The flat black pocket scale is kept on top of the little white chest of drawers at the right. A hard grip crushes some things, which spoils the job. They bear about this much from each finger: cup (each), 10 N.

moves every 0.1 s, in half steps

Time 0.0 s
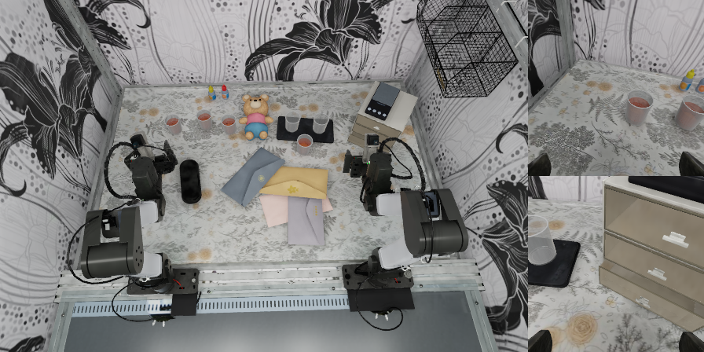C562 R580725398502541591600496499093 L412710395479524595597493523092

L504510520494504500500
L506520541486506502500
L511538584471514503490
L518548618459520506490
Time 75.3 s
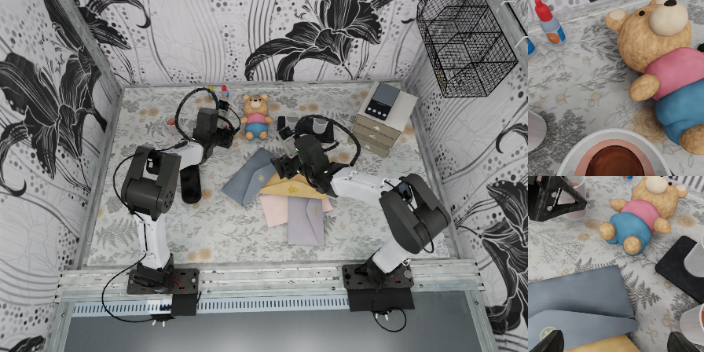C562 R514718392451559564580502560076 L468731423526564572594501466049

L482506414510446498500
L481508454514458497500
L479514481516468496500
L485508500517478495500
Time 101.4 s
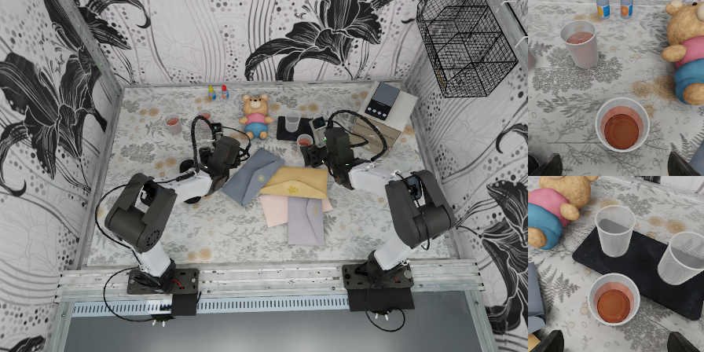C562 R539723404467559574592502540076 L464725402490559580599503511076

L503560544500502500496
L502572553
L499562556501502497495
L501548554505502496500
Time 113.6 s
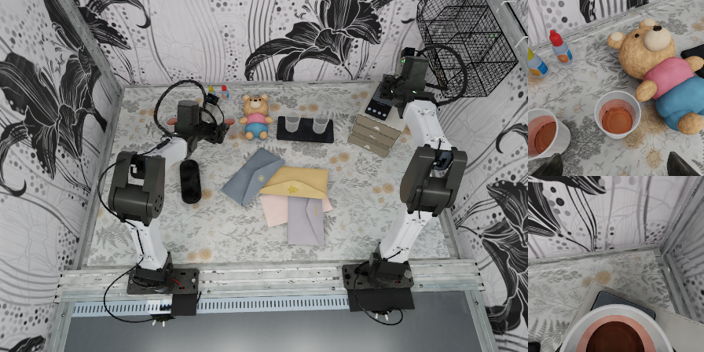C562 R601693443511558581599502485050 L461720425539560570587500451075

R498540516
R496544512
R496548510494496500500
R496548510494496500500
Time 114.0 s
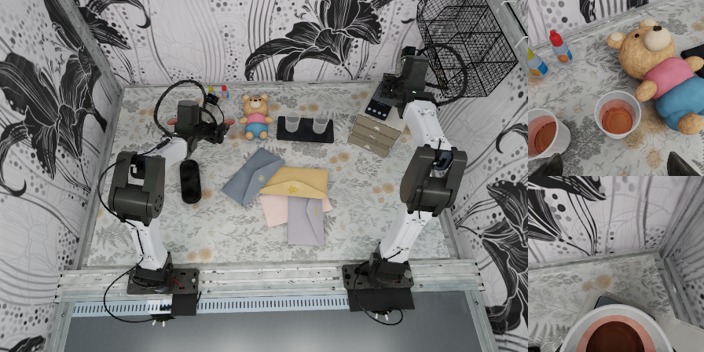C562 R601692444511557582599502485050 L461720425539560570587500451075

R496550510494496500500
R496546506494496500531
R497532503494496500531
R496510502497498499517
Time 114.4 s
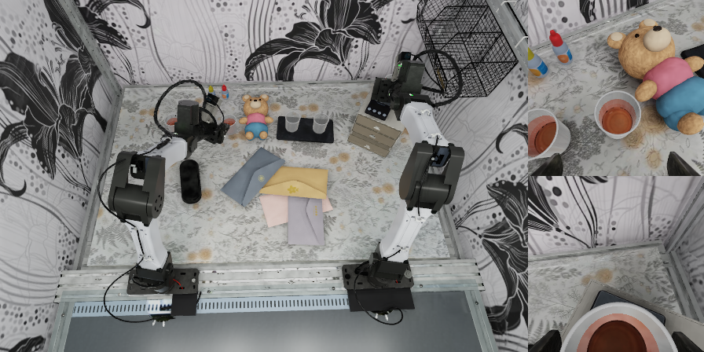C562 R601698444510560580599502486080 L461720425539560570587500451075

R499496503
R501494502
R501494502
R501494502
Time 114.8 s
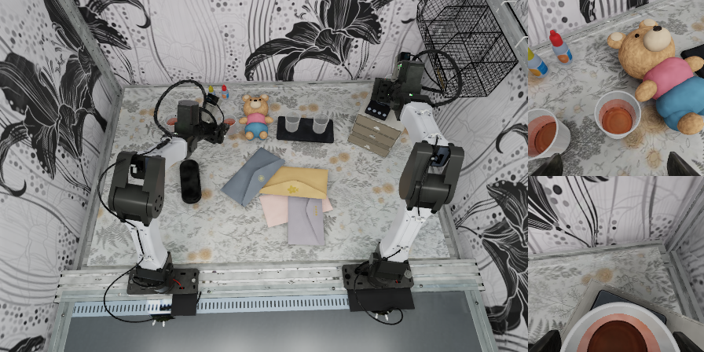C562 R601699444510560580599502487080 L461720425539560570587500451075

R500494500
R501494502
R501494502
R501494502
R501494502
R500496500
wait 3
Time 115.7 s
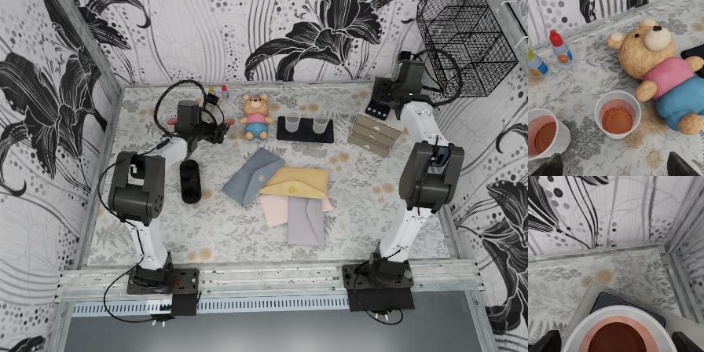C562 R601698445510559580599502487080 L461720425539560570587500451075

R499500498500500500469
R499500498500500500469
R499500498500500500482
hold
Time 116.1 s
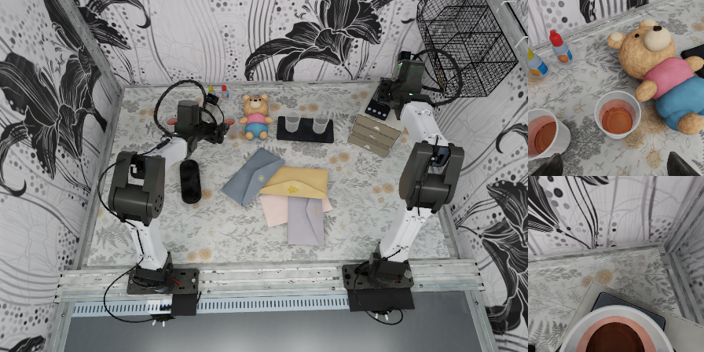C562 R601698445510559580599502487049 L461720425539560570587500451075

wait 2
R500478500
R500458500
R491426495500498500500
R481404491500496500500
R449430471498488501500
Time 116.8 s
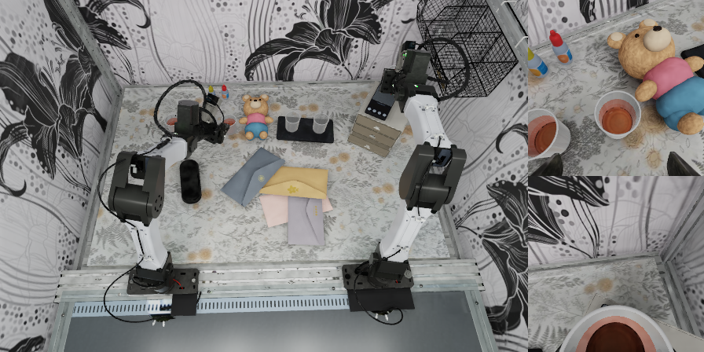C562 R600688446510558581599502487049 L461720425539560570587500451075

R421460455496482500500
R377504434494472500500
R352530425496466500500
R342542422498462501500
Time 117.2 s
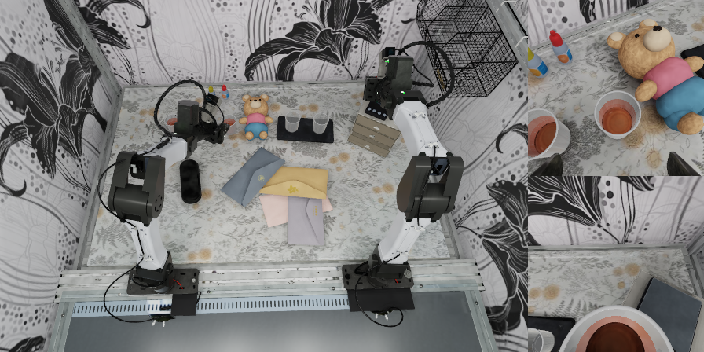C562 R582691436499562578600501501049 L461720425539560570587500451075

R342534431504462500500
R345522438512462502500
R346516440514464503500
R348518441515464505500
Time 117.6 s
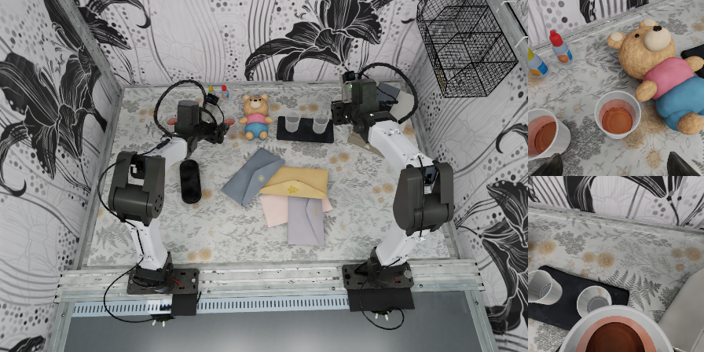C562 R556702424483564575598501522049 L461720425539560570587500451075

R353524444515466505500
R382544456513472505500
R406562465513480505500
R446574485511490506500
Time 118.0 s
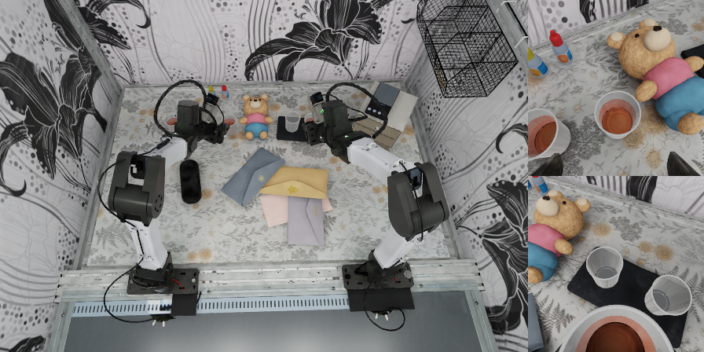C562 R536712415469563572592501539049 L461720425539560570587500451075

R470588500510496504500
R488600507507500506500
R495600509506502504500
R498578510509502505500
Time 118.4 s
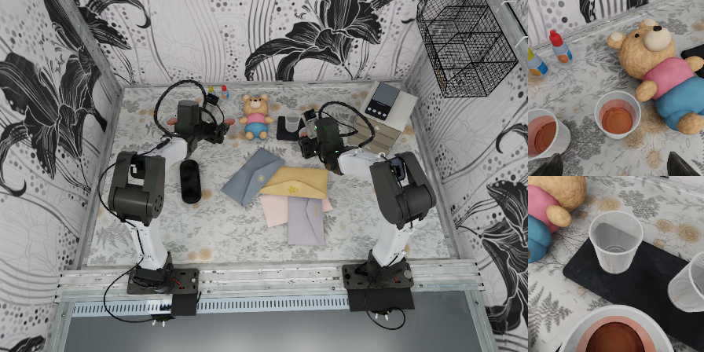C562 R535730414468563571591501540049 L461720425539560570587500451075

R496560512511502506500
R498540510511502506500
R498532510509502505500
R498518505506502504500
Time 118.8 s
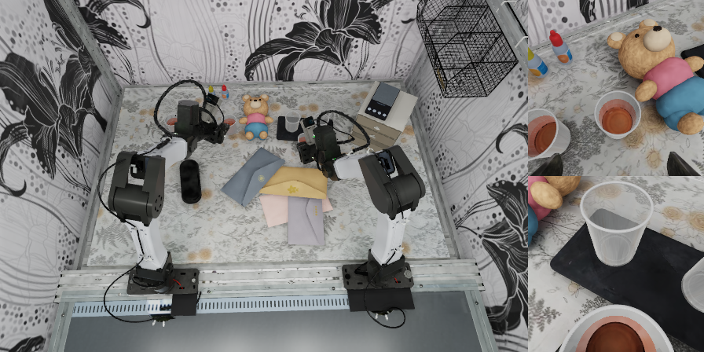C562 R534737415467561572591501540049 L461720425539560570587500451075

R500510504503502503500
R502506499
R503508497
R503510497
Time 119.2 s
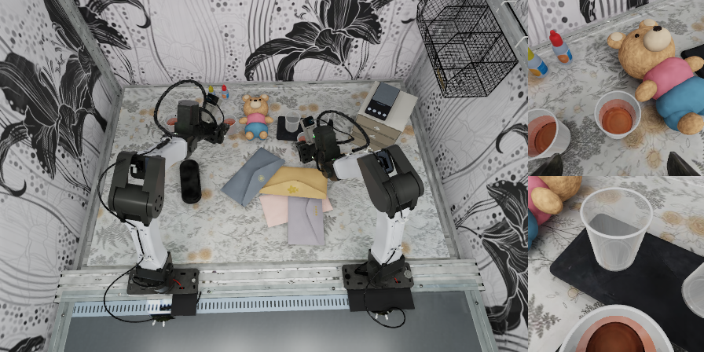C562 R534737416467559573591501540049 L461720425539560570587500451075

R505512496
R504512494
R502512495
R501508497
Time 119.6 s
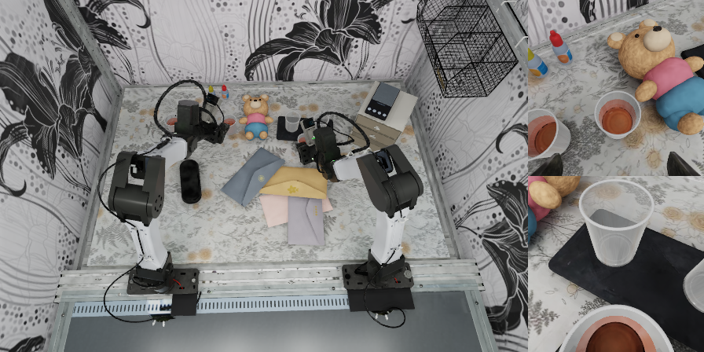C562 R534738415467560573592501540049 L461720425539560570587500451075

hold
hold
hold
hold
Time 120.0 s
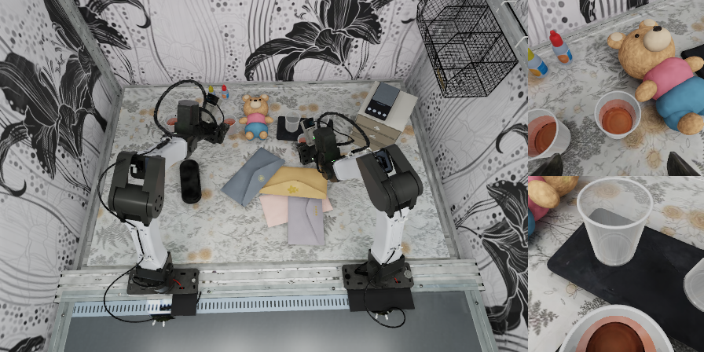C562 R534738415467560573592502540049 L461720425539560570587500451075

R500500500502500499527
R500500500502500499527
R500500500500500500515
hold
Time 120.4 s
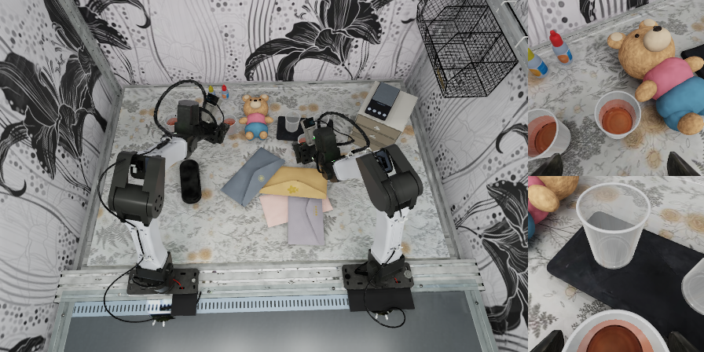C562 R534738416467559574592501539075 L461720425539560570587500451075

R501504497
R501504497
R502482495
R503460492
R502420490496502500500
R500376494496504500500
R488368513492510497500
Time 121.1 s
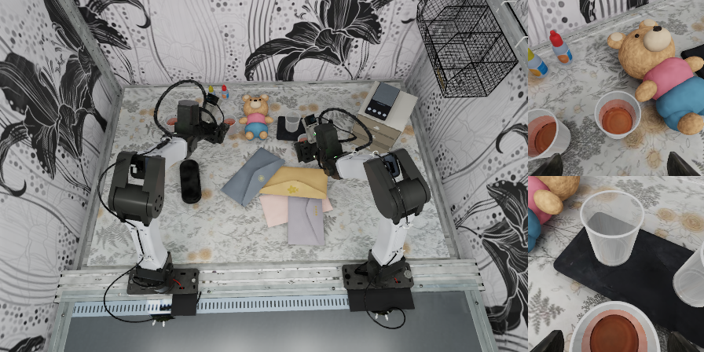C562 R535730415469562572592502538075 L461720425539560570587500451075

R479388528487516495500
R475442534470524491500
R480492530455530486500
R489532522453530485500
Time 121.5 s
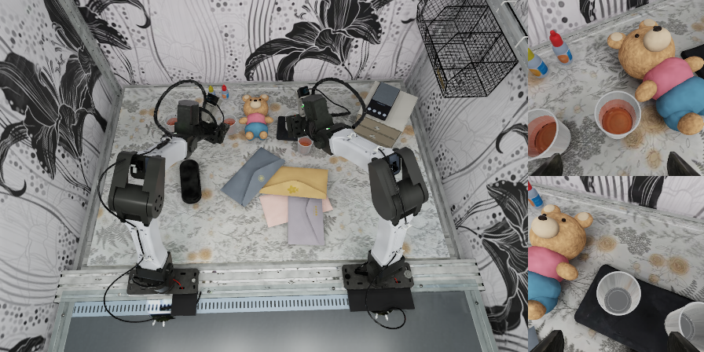C562 R527714425475565572595503530075 L461720425539560570587500451075

R500556506455526484500
R513552484464518487500
R517528482476512490500
R513506484489508494500
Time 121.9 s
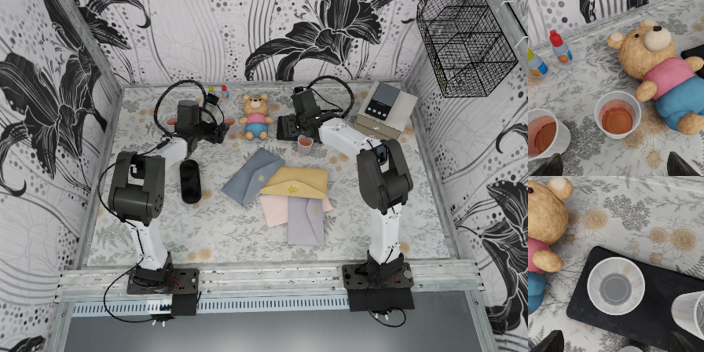C562 R527722425485577562598502521075 L461720425539560570587500451075

R506492493494504496500
R501486497
R500486500
R500488500
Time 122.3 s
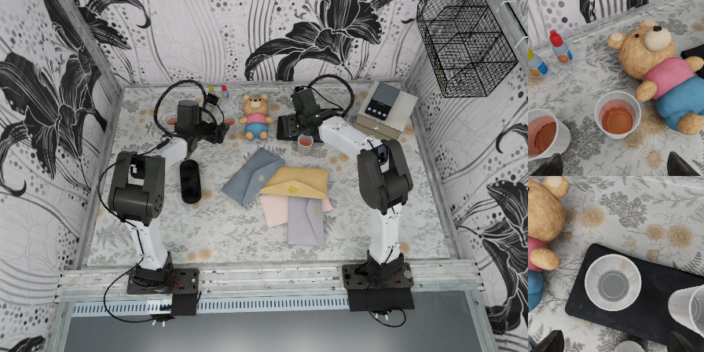C562 R528721425486578561598501520075 L461720425539560570587500451075

R501496497
hold
hold
R499496503
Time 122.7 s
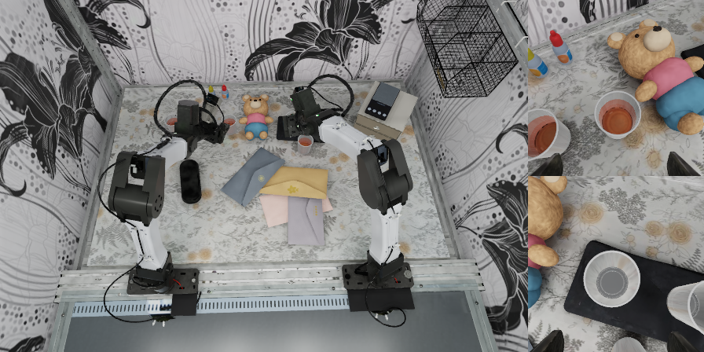C562 R528721424487579560598501520075 L461720425539560570587500451075

R499496503
R499496503
R499496503
R499496503
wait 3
R495516515
R492534527
R488562544
R486584555
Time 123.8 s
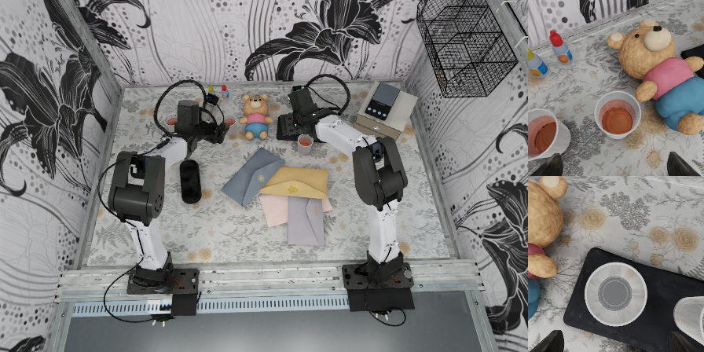C562 R526725428487579560598501520075 L461720425539560570587500451075

R487584553500500500495
R488568550503498501495
R494532537505498502500
R498508527506498504500
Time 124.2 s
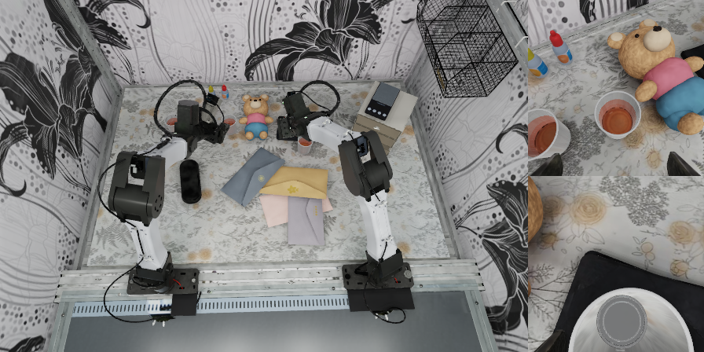C562 R524736433488580559598500519071 L461720425539560570587500451075

R501496519506498504486
R503498514505498502486
R505500511503498501492
R506502508
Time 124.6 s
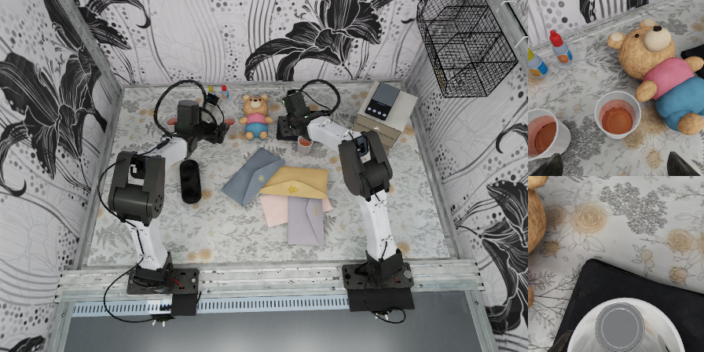C562 R523735435487578561598501519058 L461720425539560570587500451075

R505502507
R502504504
R498504501
R497506499
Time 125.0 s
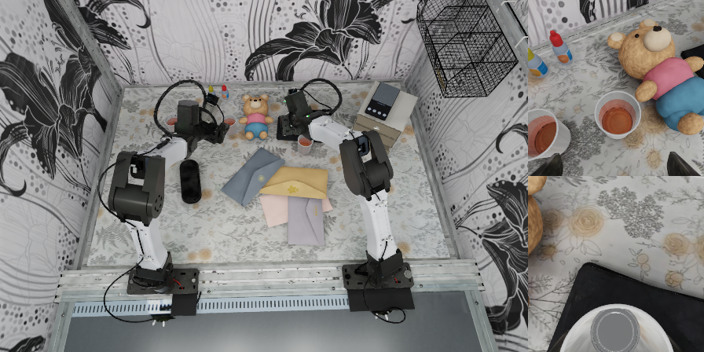C562 R524735436487578561598501520058 L461720425539560570587500451075

R497506499
R499504498
hold
hold
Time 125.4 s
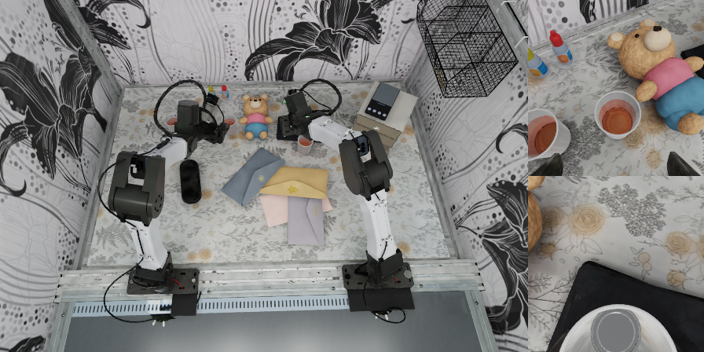C562 R524736435487578561598501520058 L461720425539560570587500451075

hold
R500500500500500500490
R500500500500500500490
R500500500500500500495
hold
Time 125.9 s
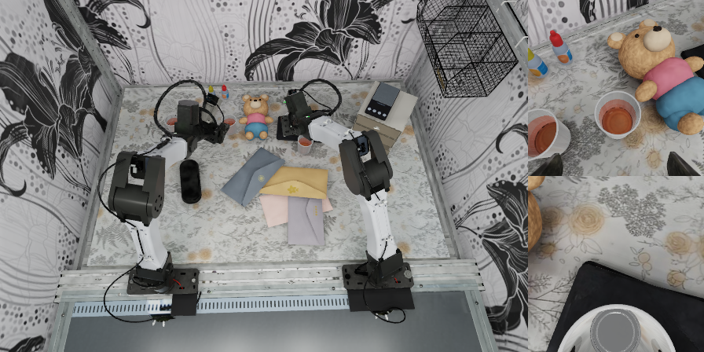C562 R524736435487578561598501520049 L461720425539560570587500451075

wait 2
R500478500
R500460500
R504416498
R508380494
R528342490498504501500
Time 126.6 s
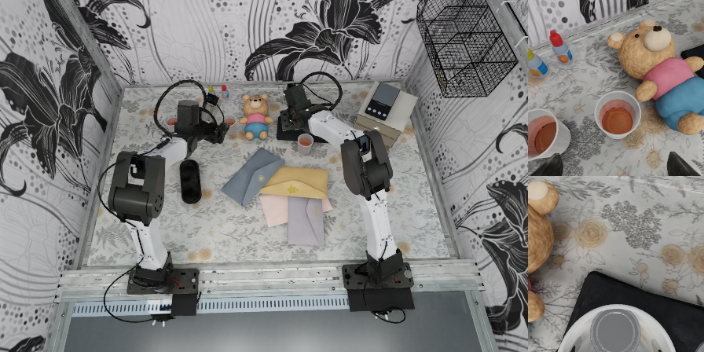C562 R523728437487578561598501520049 L461720425539560570587500451075

R549310486500508500500
R587306481500516500500
R619320475499520498500
R652368465495524498500
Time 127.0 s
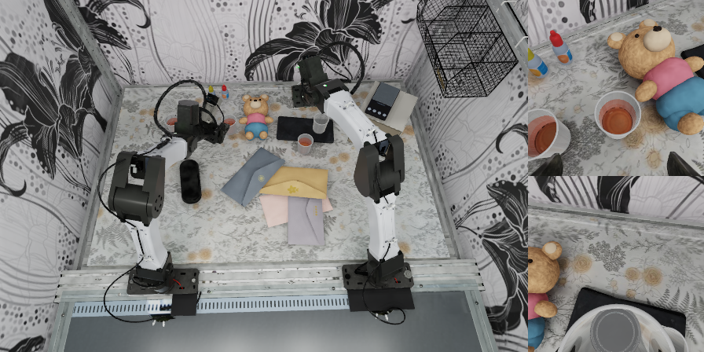C562 R534701440490575565599502513049 L461720425539560570587500451075

R670408460490528498500
R678440459490528498500
R674454461492528497500
R657470461493524499500
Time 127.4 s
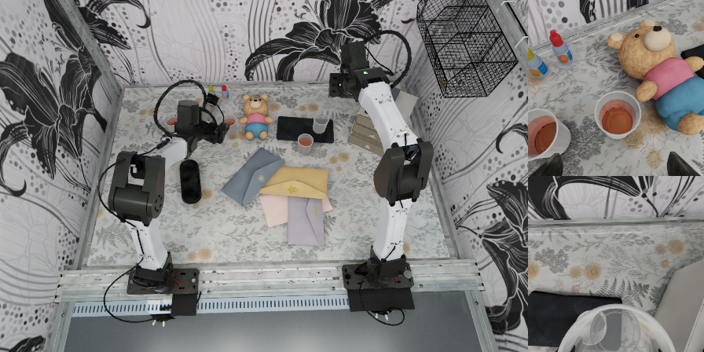C562 R563692438502577564600502495049 L461720425539560570587500451075

R643478463495522498500
R606486467496516500500
R576490469497510499500
R534486473
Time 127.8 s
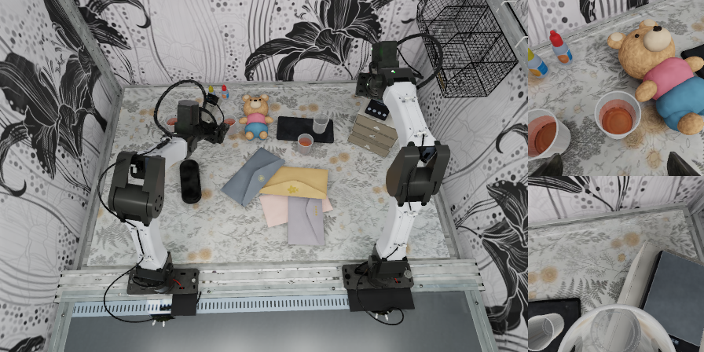C562 R581692437509578561599501484049 L461720425539560570587500451075

R512482476
R498472479
R496472480
R496470480
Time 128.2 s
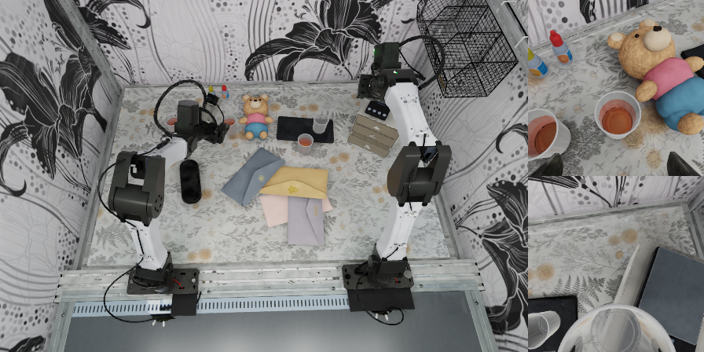C562 R583694436509579560599501484049 L461720425539560570587500451075

R497472482
R498472486
R498482490
R500500494
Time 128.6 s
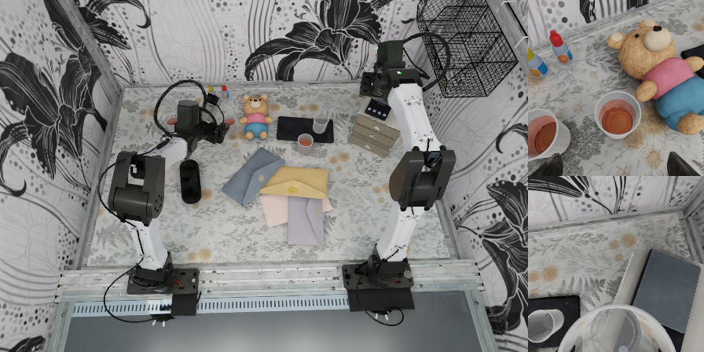C562 R583688434509577563599501485049 L461720425539560570587500451075

R498512496
R499514498
R500508500
R500506500
